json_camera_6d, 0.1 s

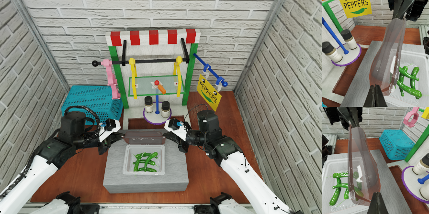R 22 114 704, -87 2 49, 26 -83 50, 0. L -153 116 696, 83 0 56, 33 81 -49, 0. Camera 903, 1 -62 -78
{"right": {"position": [0.022, 0.114, 0.704], "rotation": [-0.414, -0.561, -0.717, 0.263, -0.828, 0.496], "gripper": 0.000}, "left": {"position": [-0.153, 0.116, 0.696], "rotation": [0.452, -0.588, -0.671, 0.326, 0.809, -0.489], "gripper": 0.000}}

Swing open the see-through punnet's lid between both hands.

{"right": {"position": [0.014, 0.104, 0.701], "rotation": [-0.343, -0.716, -0.608, 0.271, -0.696, 0.666], "gripper": 0.000}, "left": {"position": [-0.148, 0.110, 0.697], "rotation": [0.372, -0.744, -0.556, 0.338, 0.666, -0.665], "gripper": 0.000}}
